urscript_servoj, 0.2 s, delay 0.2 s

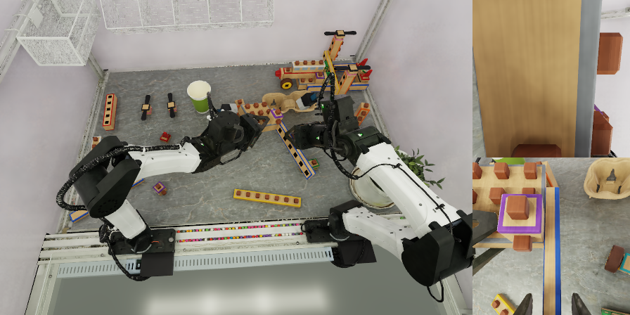R joints 18 55 44 -36 -16 10, 256 -173 186, 54 47 -69, 34 -88 -33, 33. L joints -53 95 51 26 -1 -85, 297 -88 185, 58 -75 -32, 12 -31 94, 43. Camera -163 7 844, 47 -1 -88, -6 -100 -2
servoj([0.3072, 0.9537, 0.7756, -0.6265, -0.2808, 0.1803]) # right
rq_move(163) # right
servoj([-0.9202, 1.6524, 0.8845, 0.4587, -0.0109, -1.4757]) # left
rq_move(136) # left

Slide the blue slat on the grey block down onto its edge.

servoj([0.3477, 1.0398, 0.7409, -0.4539, -0.2375, 0.2153]) # right
servoj([-0.9202, 1.6524, 0.8845, 0.4550, -0.0109, -1.4757]) # left
rq_move(255) # left
